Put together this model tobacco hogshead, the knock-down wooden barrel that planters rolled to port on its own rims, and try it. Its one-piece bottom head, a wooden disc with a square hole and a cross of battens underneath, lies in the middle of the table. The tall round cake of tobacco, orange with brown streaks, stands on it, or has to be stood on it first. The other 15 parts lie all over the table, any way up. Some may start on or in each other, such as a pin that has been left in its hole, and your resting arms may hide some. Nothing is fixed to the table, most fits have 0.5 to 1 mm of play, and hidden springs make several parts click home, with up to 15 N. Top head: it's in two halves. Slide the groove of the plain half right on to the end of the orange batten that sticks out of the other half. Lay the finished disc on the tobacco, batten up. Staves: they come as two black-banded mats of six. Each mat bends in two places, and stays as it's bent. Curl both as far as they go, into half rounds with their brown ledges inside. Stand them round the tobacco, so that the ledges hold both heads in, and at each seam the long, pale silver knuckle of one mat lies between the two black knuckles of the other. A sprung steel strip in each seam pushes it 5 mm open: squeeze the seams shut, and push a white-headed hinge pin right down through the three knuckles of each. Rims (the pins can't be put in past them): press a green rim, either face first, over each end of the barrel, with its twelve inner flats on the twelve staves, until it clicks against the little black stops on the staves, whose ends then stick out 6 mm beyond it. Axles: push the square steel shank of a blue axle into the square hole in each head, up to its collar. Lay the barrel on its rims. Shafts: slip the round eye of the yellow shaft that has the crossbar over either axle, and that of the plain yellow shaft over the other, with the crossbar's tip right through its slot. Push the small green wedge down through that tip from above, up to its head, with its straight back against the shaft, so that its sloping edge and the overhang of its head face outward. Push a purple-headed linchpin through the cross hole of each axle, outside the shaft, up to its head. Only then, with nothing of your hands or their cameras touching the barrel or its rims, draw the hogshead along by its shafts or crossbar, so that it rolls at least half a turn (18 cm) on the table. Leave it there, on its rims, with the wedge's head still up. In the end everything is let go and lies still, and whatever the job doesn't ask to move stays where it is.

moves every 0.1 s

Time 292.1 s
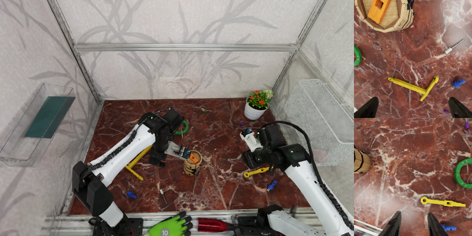C551 R574680339483589542592498540035 L488677341503599511474512404092

R461509491496503499500 L486502500502477493500
R465509493495507499500 L489502501502480493500
R465506494496508499500 L489502502502481493500
R464502495497509499500 L488502502502481493500
R464498497498508500500 L488501502502482493500
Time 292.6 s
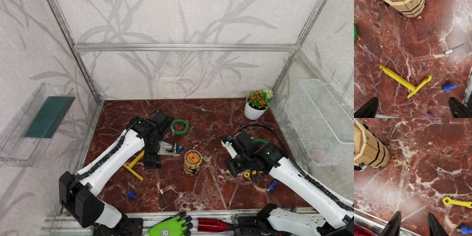C551 R557685333485593533590499544035 L480678340505599515499515401092

R462493498499508500500 L488502501502482494500
R462492497499508500500 L488502502502481493500
R462493495499507500500 L489502502502482494500
R462494494498507499500 L488502502502482493500
R462494494498507499500 L488502502502482493500
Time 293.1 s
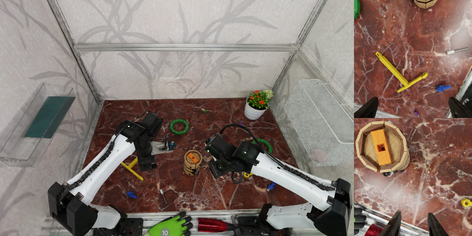C551 R540685330487595530590499543035 L473678339506598518521516404092

R462494494498506499500 L487502502502482494500
R462494494498506499500 L488502503503482494500
R462494493497505498500 L488502503503482494500
R462494493497505498500 L487502503503482494500
R462496492497504498500 L486501503503482493500
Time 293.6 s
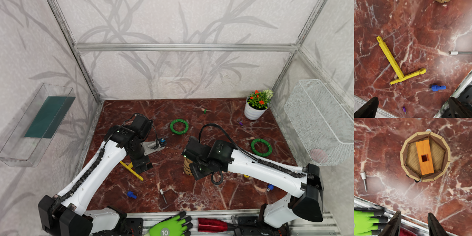C551 R523684327488596525590500543035 L465678338506598521543517411092

R463497490497504497500 L486502504503482493500
R464497490497504497500 L487502504503483494500
R463501489496503497500 L488502504503483494500
R463504489496503497500 L488502504503483493500
R465507488495503497500 L487503504503483493500
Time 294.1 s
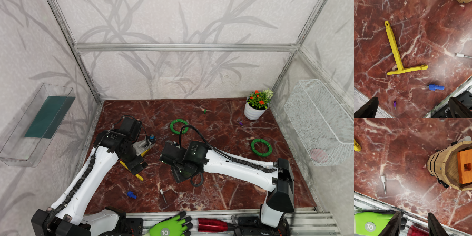C551 R506685323490597522590500543035 L458678337505597524562516423092

R466513487495503497500 L487502504504483493500
R467517487494503497500 L487502504504483493500
R469519487494502497500 L488502505504483494500
R469524488494502497500 L487502505504483494500
R470527488494502497500 L487502505504483493500
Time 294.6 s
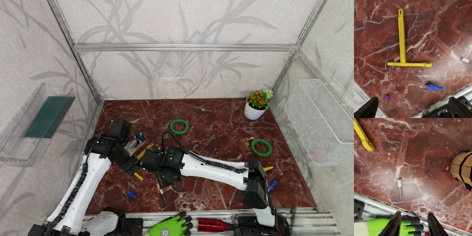C551 R492693320493598516590499543035 L450679336504596528578514439092

R472528488495502497500 L487502505504484493500
R477533490495501497500 L487501506504484493500
R481537492495501498500 L487501506504484493500
R483537494495501499500 L487502506504484494500
R486525496497502500500 L484502506505482493500
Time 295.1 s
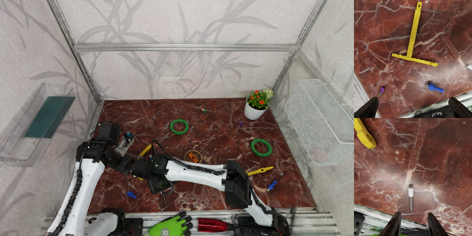C551 R484706318496599511590498544035 L443679335503595531590511459092

R491514496 L480502506506479493500
R494505496 L479501506506478492500
R496501496 L482501506506481493500
R497501496 L486501507506485493500
R497501496 L492501508505490495500
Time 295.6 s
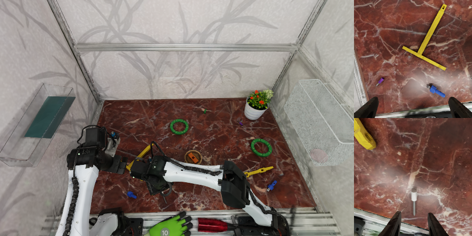C551 R483708317496599511590499543035 L434680334500594535598506484092

R497501497 L494500509505492496500
R499502498 L495500509505493496500
R501502499 L493500509505492496500
R503502500 L492500508505492496500
R502501500 L492500508505492497500
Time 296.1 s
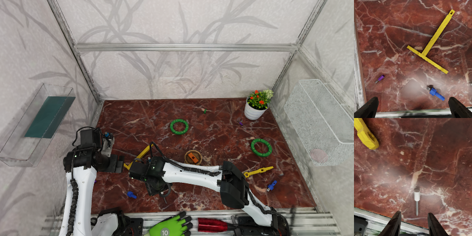C551 R482709317496599510591500542035 L431680333499593537600503494092

L493501508505493497500
L496500509504495497500
L498500509504497498500
L499500510504499499500
L500500510504500499500
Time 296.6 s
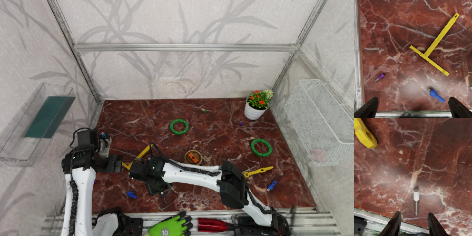C551 R482709317496599510591499542035 L429680333499593538600502499092

L500500509503500499500
L500500509503500499500
L500500507
L500501506
L499501503
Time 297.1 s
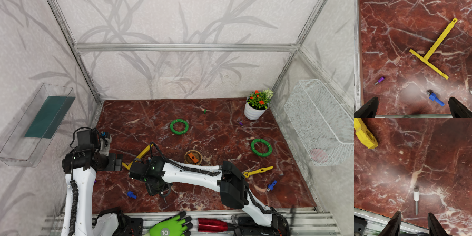C551 R482709317496599510591499542035 L429680335499592540600501499092

hold
hold
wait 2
R502510501499500500500
R503518502498500500500
R504524502
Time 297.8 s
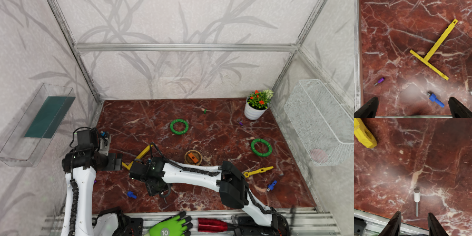C551 R482711316496600509591499542035 L429680336500591540600500500092

R505525502497500500500
R503518504
R501515505
R500514504
R501516502
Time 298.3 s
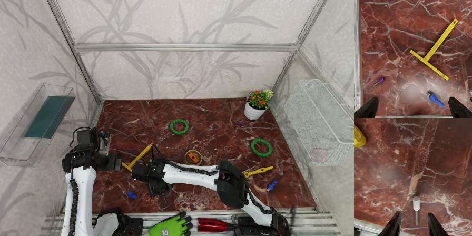C551 R482716317496600508591501541035 L429680336500591540600500500092

R503517502
R503518502
R503518502
R503515503
R503512502
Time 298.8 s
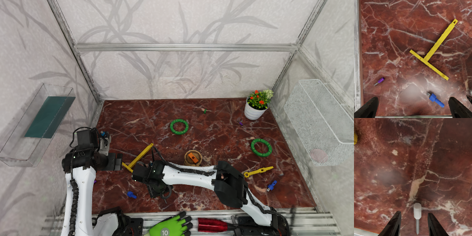C551 R482719317495600508591501541035 L429680336500591540600500500092

R504509502
R504508502
R505508502
R505508502499499499495
R504506502499499499495
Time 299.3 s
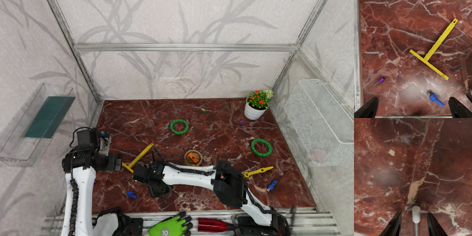C551 R483721317496600507591501542032 L429680335500592540600501500092

R502503501499499500490
R500501501500500500490
R500501499500500500490
R500500499500500500490
R500500499500500500491
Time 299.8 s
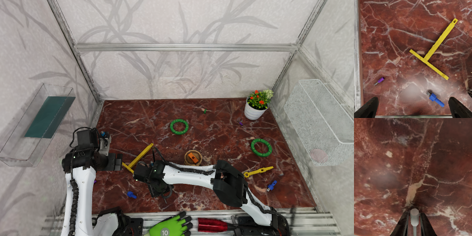C551 R483721317496600507591501542014 L429680335500592540600500500092

R501500499500500499493
R501500499500500499494
R500500499500500500495
R500500500500500500495
R501500500500500500495
R501500499500500499505
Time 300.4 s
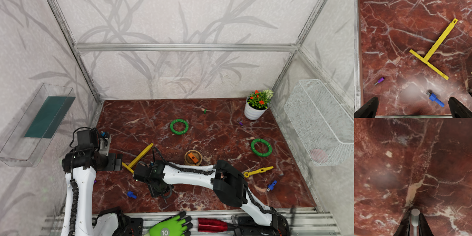C551 R483721317496600507591501542010 L429680335500592540600500500092

hold
hold
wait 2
R499489500500497500500 L494503494500495500500
R499479500500495500500 L488506488500490500500
R497471500500487500500 L481509480501485500500
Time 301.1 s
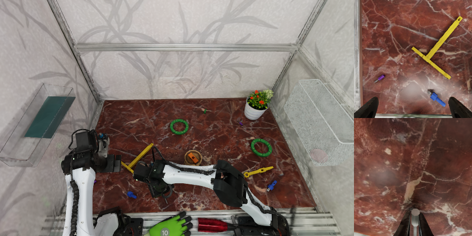C551 R484719317497600506590500544010 L427682333498592539600500505092

R495466500501481502500 L478509477502482501500
R492468496501476501500 L478508477502483501500
R490470492500473501500 L480508480501484501500
R488483493500472502500 L487504488500489501500
R489502492500471501500 L494501495500495500500
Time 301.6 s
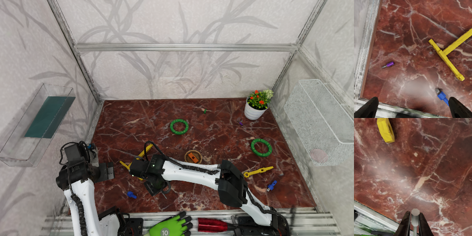C551 R480710317494600506575501566010 L420685325490592539597500524093

R495520494500474499500 L498499499
R496527497500479500500 L498499499
R495524498500486501500
R493518500500491503500
R491511500500495504500
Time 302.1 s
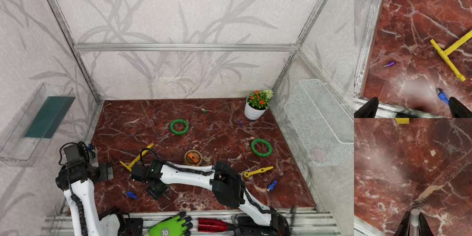C551 R481719316496600505560498580010 L419685325490592538597500525093

R492509500500497504500
R493506500500498503500
R495504500500498502500
R496502499
R496500499
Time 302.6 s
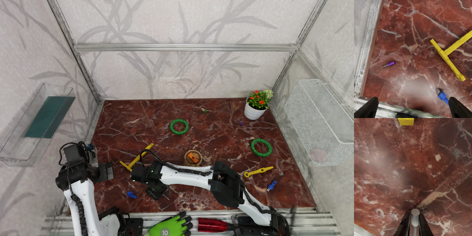C551 R480721317496600505559499581010 L419685325490592538597500525093

R496500499500499502514
R496500499500499502512
R496500499500499502508
R498500499
hold
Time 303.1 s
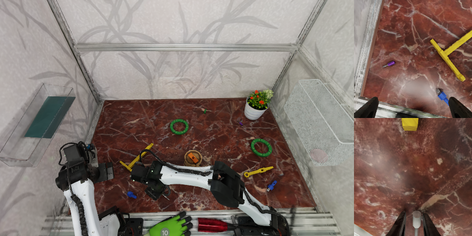C551 R479721317494600505558499581022 L419685325490592539597500525093

hold
R501486499499501501500
R502473500
R505459502499506500500
R505445505500509501500
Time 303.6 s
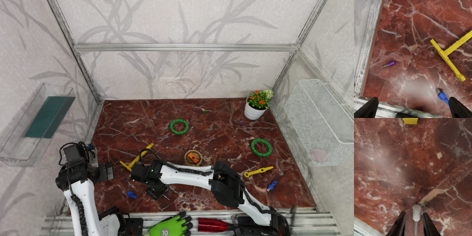C551 R480718316496600504559500581022 L419685325490592539597500525093

R504452505500509502500
R510451507500511501500
R515448510499513500500
R512453510500511501500
R514450515500512502500
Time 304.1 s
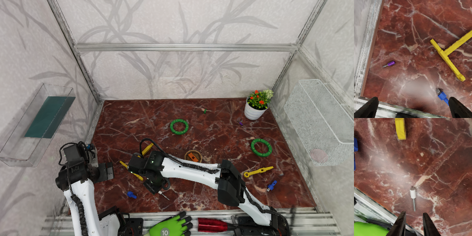C551 R480706318495600504566500575022 L419685325490592539597500525093

R519451515500513500500
R516457513500511501500
R519457518500512501540
R526461521499513499540
R530460528499515500540
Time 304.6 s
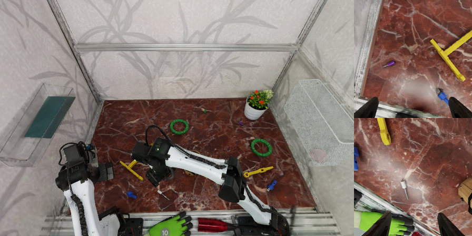C551 R485694324495600503574501567066 L419685325490592539597500525093

R533465534500516500532
R528477523499512499523
R528479522500511500508
R527479525500511501500
R522479519501509502500
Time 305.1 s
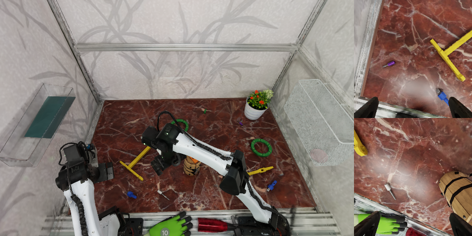C551 R494691335498600502582500557093 L419685325490592539597500525093

R526481525501511502500
R529482527501512501500
R524483520501509501500
R526483525501510501500
R529484526501511502500
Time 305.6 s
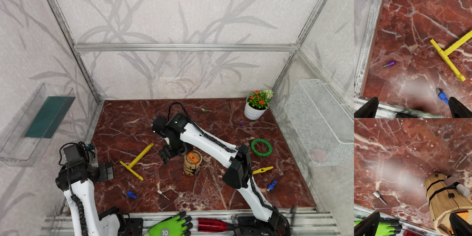C551 R501691345499600501588500547093 L419685325490592539597500525093

R523484519501509502500
R527484524502510502500
R527484526503510503500
R522484520503508503500
R523489520502509502500
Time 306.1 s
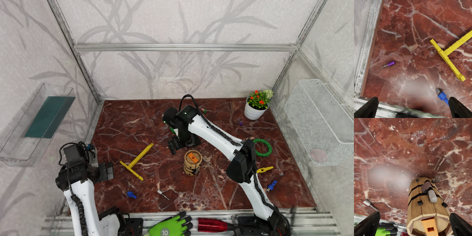C551 R511691355500600501593500536093 L419685325490592539597500525093

R520493517501508501500
R519496515501508500500
R515500509501507501500
R511503502501506501500
R507502498502505502500
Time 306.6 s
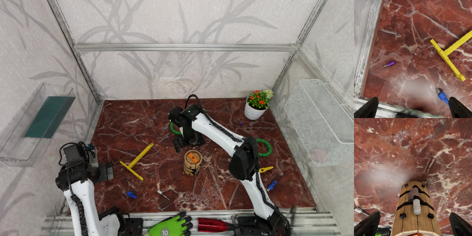C551 R516697357503600497595498531093 L419685325490592539597500525093

R503494500504505503500
R501489501505505505500
R501489501505504504500
R502492500504504503500
R502493500503504503500
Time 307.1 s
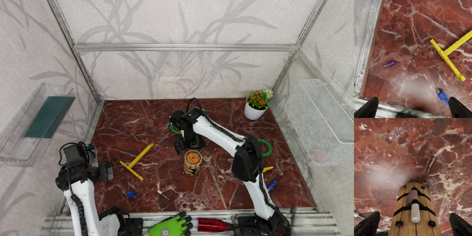C551 R517700357502600498596498529093 L419685325490592539597500525093

R502491501503504503500
R502487501503504503500
R501484502504504503500
R502483501503503503500
R502484501503503503500
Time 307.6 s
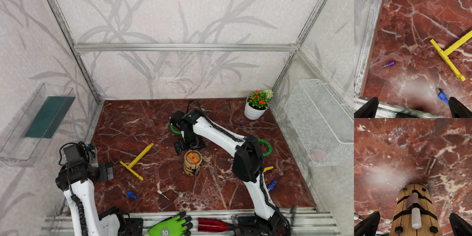C551 R517701357501600499596499528093 L419685325490592539597500525093

R503484500503503502500
R502487500502503502500
R502492500
R502498500
hold
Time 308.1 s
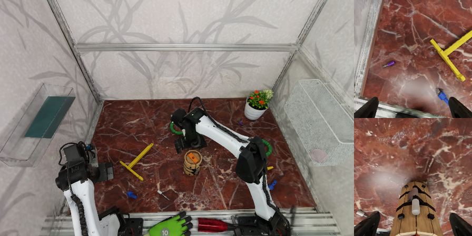C551 R517697357499600501597501525093 L419685325490592539597500525093

hold
R501513498
R502522497
R502525496500501499500
R498518497
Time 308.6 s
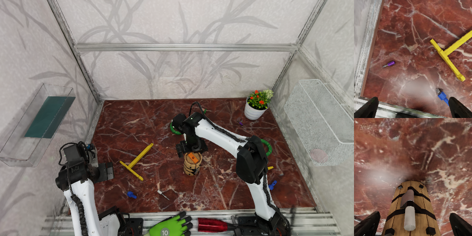C551 R520704354503600498597498524093 L419685325490592539597500525093

R496510497503501503500
R496506496503500503500
R495502495503500503500
R495500494503499503500
R495500494502499502500
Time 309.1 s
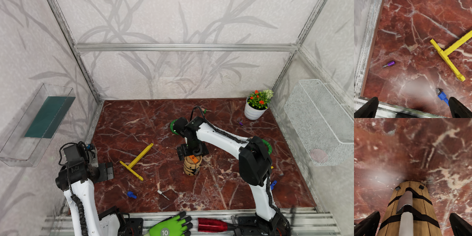C551 R521707352501600499597499523093 L419685325490592539597500525093

R496499493
R496500493
R497501492
R497500495
R496499497
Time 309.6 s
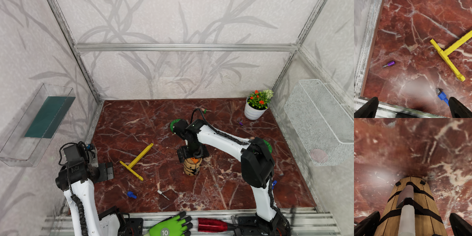C551 R521707350501600499597499523093 L419685325490592539597500525093

R496499499
R496499499
R497499499501499501494
R497499499501499501494
R497499499501499501488
R499499499501499501488
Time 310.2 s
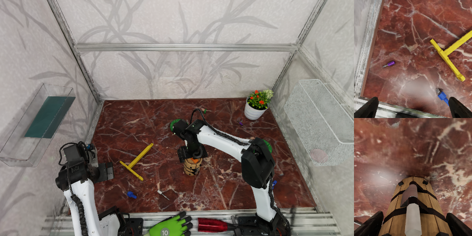C551 R520706349500600500597500523082 L419685325490592539597500525093

R500500500500500500488
R500500500500500500488
R500500500500500500488
R500500500500500500494
R500500500500500500494
